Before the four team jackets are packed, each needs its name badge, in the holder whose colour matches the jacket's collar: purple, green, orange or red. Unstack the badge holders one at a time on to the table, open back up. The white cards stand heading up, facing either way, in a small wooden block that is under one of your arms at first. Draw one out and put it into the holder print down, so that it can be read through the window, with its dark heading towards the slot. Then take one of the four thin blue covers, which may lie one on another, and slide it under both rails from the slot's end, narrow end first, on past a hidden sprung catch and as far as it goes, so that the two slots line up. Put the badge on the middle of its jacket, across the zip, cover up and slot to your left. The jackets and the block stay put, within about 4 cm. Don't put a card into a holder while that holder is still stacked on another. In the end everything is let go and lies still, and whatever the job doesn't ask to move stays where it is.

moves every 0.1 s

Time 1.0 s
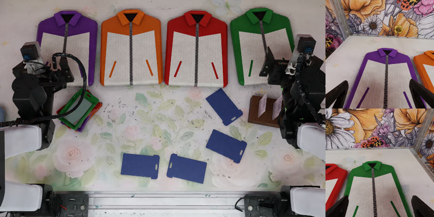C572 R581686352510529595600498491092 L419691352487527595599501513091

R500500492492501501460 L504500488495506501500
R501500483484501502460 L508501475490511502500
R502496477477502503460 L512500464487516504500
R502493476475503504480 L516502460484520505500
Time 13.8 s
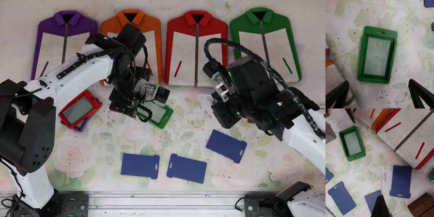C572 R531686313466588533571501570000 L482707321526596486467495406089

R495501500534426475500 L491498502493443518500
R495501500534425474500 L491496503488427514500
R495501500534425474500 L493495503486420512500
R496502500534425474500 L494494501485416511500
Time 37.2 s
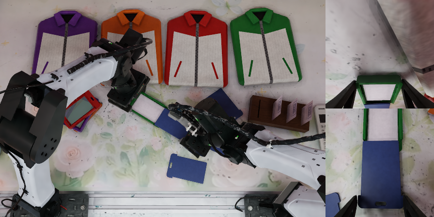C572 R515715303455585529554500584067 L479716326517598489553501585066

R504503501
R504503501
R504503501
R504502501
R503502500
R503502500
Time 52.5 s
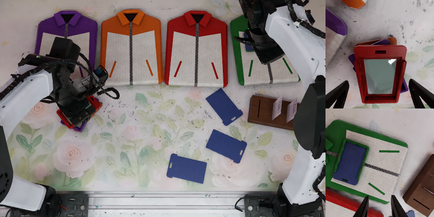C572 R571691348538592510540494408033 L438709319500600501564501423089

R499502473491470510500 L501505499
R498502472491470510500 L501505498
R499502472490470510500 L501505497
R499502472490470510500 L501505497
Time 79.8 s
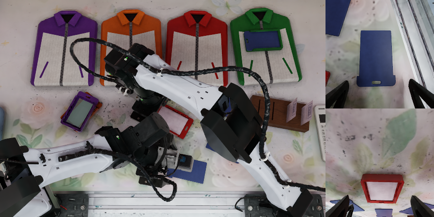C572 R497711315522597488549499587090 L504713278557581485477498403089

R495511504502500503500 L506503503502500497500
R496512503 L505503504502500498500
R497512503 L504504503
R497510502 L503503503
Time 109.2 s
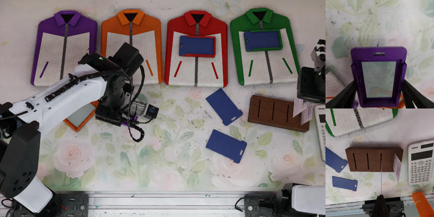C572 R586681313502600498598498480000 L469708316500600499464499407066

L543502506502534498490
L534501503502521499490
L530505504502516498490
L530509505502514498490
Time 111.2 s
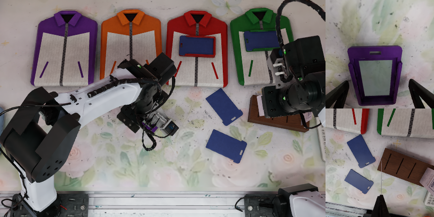C572 R563682310493597522599503516000 L484715315500600499435499424089

R470506505512490502500 L502469502
R466505506513488502500 L497468506499495496500
R464505508515488503500 L491469508496490494500
R471505508513491502500 L491473507496490493500
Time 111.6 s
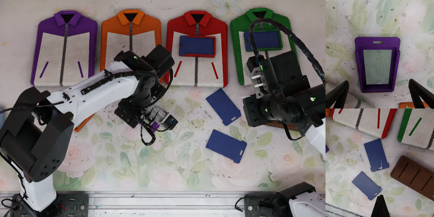C572 R553684309488595529595503530000 L483711317500600498437498423089

R467504508514489503500 L490476509495488491500
R464502510516489503500 L489479509493487490500
R470502509514491502500 L494481507494489491500
R465502508516489503500 L494486509494487490500
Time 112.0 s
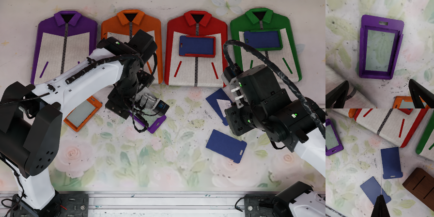C572 R542686308480591535589502545000 L478708321506600493447497416089

R463501510518489504500 L495493507493486489500
R470501510515491503500 L498495504493488491500
R479497512518475493500 L500495502492469496500
R491495514523460482500 L505496498490449501500
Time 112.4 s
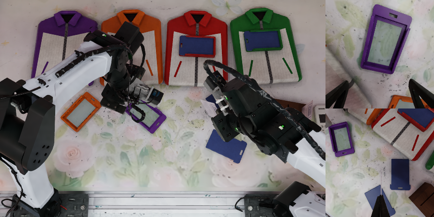C572 R533687308473587542579495562000 L475707324513599490464495407089

R496497512527445472500 L507496497488432504500
R498499509528437466500 L506496497486423505500
R498499508529433463500 L506496497486418506500
R498499507530431462500 L505496497485416507500
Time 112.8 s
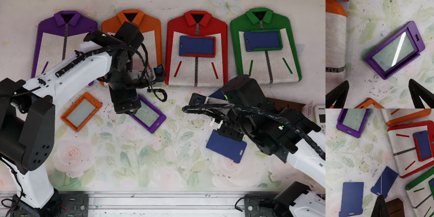C572 R533686310472585544525462589000 L475707324514599489533486407089

R483501507528444472500 L505496498485416507500
R469503506526458483500 L505496498485417507500
R469504505520473492500 L504496498489436505500
R465505506518480498500 L504496498489437506500
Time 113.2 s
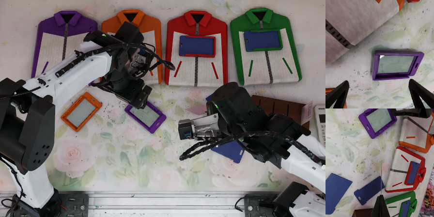C572 R526687310466581547479445580000 L476707324513598489586483452089

R461503508519483501500 L503496498488434506500
R465501508516487502500 L503496499490445505500
R461500507516487503500 L503496498489441505500
R458499509518487505500 L503497499489436506500
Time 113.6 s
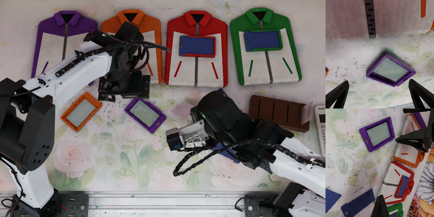C572 R515689310458576550466436569000 L476707323513598488599487506089

R464500507515489504500 L503496499490446505500
R462501506516488505500 L502497499490442506500
R458498507518487506500 L503497499489436506500
R463497506516489505500 L502497499490446505500
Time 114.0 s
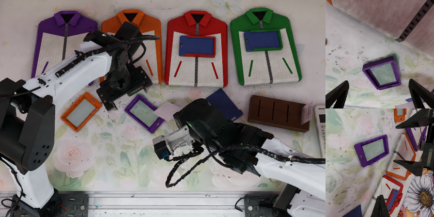C572 R504691309450569551458428556000 L476707323513598487582496557089

R464501505516487505500 L502496499493463503500
R466501506516488506500 L502497499496479501500
R471503506515489506500 L502497499497488500500
R475505507511493505500 L502497499498493500500
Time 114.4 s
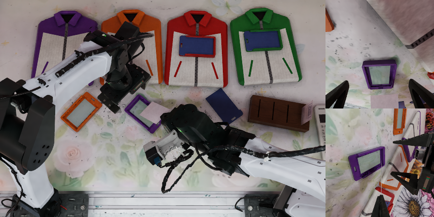C572 R497695310443564552453423543000 L476707324514598487568500574089

R479502510508496506500 L502497499499495500500
R480502510506498506500 L502497499499497499500
R482502509505498506500 L502497499
R485500508505499506500 L502497499
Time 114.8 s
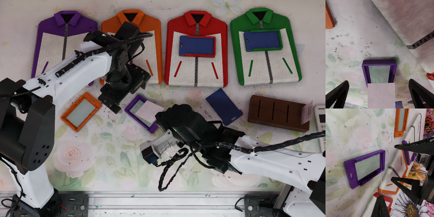C572 R494698311442563552452422540000 L476707323514598487565501576089

R486499507504499506500 L501497499
R488500507504499505500 L500497500
R489501506503499504500 L500497500
R490502506503500504500 L500497500
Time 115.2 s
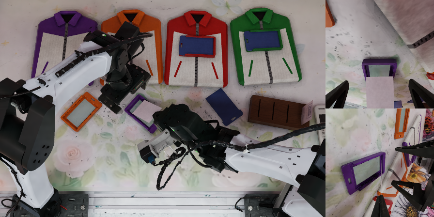C572 R492700312441562552452421539000 L477707323515598486565501576089

R491499506503500504500 L500497500
R491497505503500505500 L500498501
R492494505503500505500
R492494504503500505500
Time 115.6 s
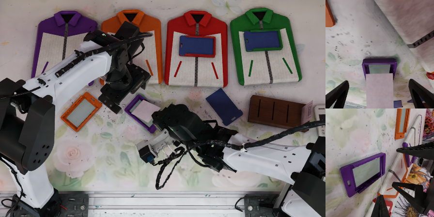C572 R491701313440561552453421539000 L477707323515598486565501576089

R494495504503500504500
R494496504503500504500
R495497503502500503500
R497497502
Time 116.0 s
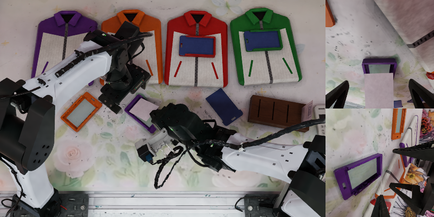C572 R490700314439559553455419537000 L477707323515598486565501576089

R499498501
hold
hold
hold
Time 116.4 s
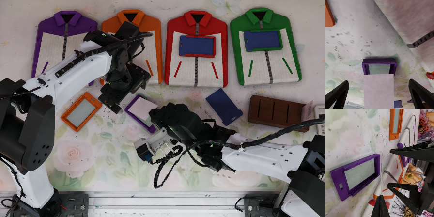C572 R489699314438557554456418537000 L477707323515598486565501576089

hold
hold
R501502499
R501502499
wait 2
R501504501 L501508500
R501507501 L501515500
R501508502 L501519501
R500506501 L500523499
R499503502 L500524498
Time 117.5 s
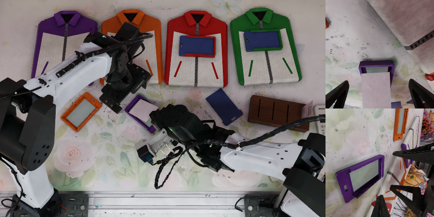C572 R490702314438559553454419537000 L477708324516598488565498576089

R499501502 L499525497
R500501502 L499525497497500502500
R500504502 L499525496497500502500
R500506502 L499525495497500502500
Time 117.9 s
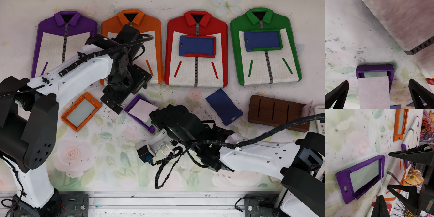C572 R489703314438558553455419537000 L477711325516598489565498576089

R500507502 L498522495497500502500
R501508501 L498519495497500502500
R501508501 L498518495497500502500
R502507500 L498517494496500502500
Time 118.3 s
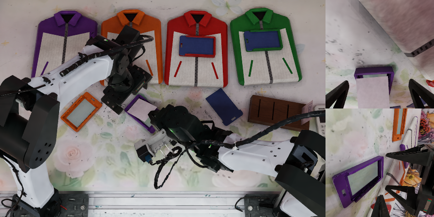C572 R489703314437556553456417536000 L478712325517598490565497576089

R503507500 L497517494496500503500
R503507500 L497517493496500503500
R503507500 L497515494497500502500
R503507500 L499509496
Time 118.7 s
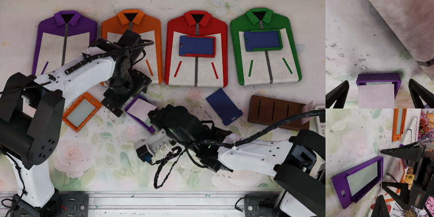C572 R488703314437556554457417535000 L477716323515598486565501576089

R504506499 L500503499
R504506499
R504506499
R504506499
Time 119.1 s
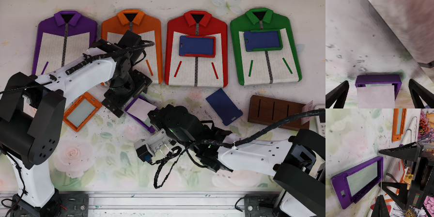C572 R488703314437556553457417535000 L477716323515598487566500576089

R504506499
R504506499
R503506499
R503506499
R503505499
R503505499
R502500500500500499500
R500495500
R500491500
R500488500
R500488500
R499489500
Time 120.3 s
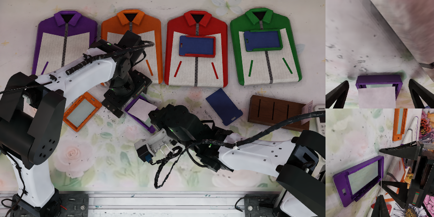C572 R489703314437557553456418536000 L477716323515598486566500576089

R498489501
R498490501
R498490501
R498490501
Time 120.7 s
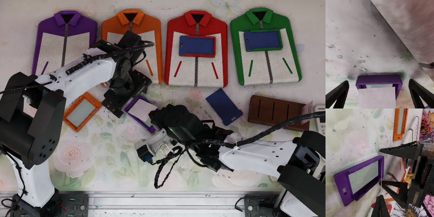C572 R489703314438558553455418537000 L477716323515598486566500576089

R501490502
R503490502501501500500
R501493502
R498495503
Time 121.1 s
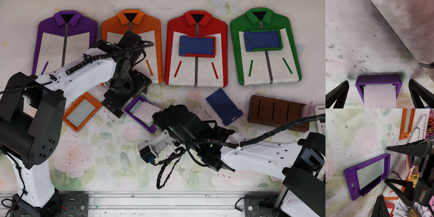C572 R491704313441562551452422539000 L477716323515598486565500576089

R493491505503500505500
R493492505503500506500
R493492505503500506500
R493492505503500505500
R493492505503500505500
R493492505503500506500
R493492505503500505500
R494492504503500505500
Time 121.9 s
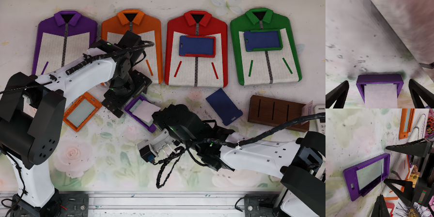C572 R491704314440561552452421538000 L477716323515598486565500576089

R494492502503500505500
R495492502502500504500
R495492502502500503500
R496493501
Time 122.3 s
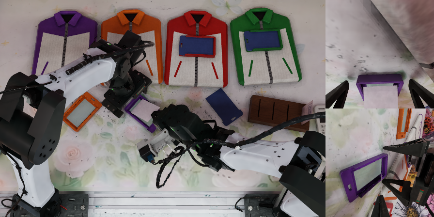C572 R491704314439559553454419537000 L477716323515598486565500576089

R497494501
R497495501
R498496500
R498496500
R499496501
R499496502
R499497502
R499497501
R499497501
R499497501
R499497501
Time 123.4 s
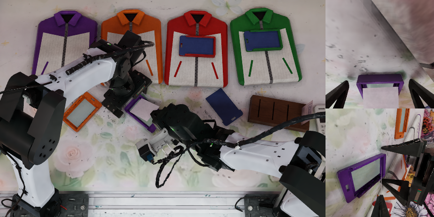C572 R490703314439558553455419536000 L477716323515598486565501576089

R499498500
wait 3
R500501500
R500503500
R500506500
R500508500
R500508500
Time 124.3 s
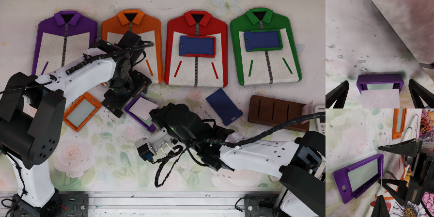C572 R489702315438557554456418536000 L477716323515598486565501576089

R501510500
R502511499
R503512498
R503513498
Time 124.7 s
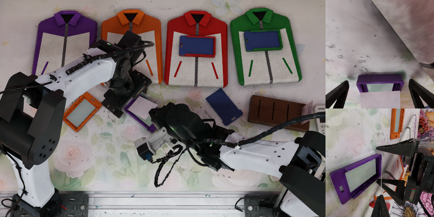C572 R489702315437556554457417535000 L477716323515598486565501576089

R503512498
R503512498
R503509498
R503506498
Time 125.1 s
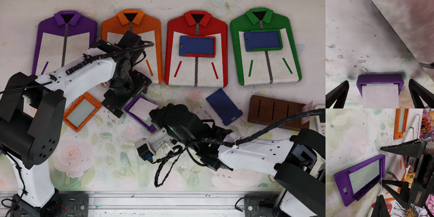C572 R489704315438557554455418536000 L477716323515598486565501576089

R502504499
R501501499
hold
hold
R498501503 L500499501500500500466
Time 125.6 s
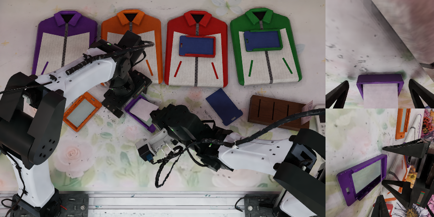C572 R490704315438558553455418536000 L477716323515598486565501576082

R495501505 L500499501500500500466
R493500506 L500500501500500500482
R491499506 L501499501500500500491
R493499505 L500500501500500500491
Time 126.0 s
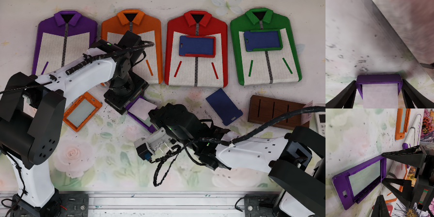C572 R488705316438557554455418536000 L477716323515598486565501576066

R495499504 L500500501500500500491
R497499503
R498499502
R498499502500500500514
R498499502500500500514
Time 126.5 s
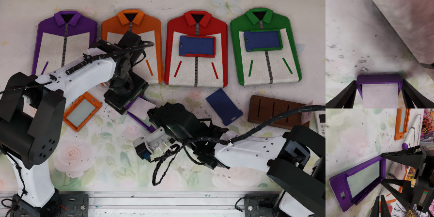C572 R488705316438558554455418536008 L477716323515598486565501576066

R498499502500500500511
R499498502
R500498501
hold
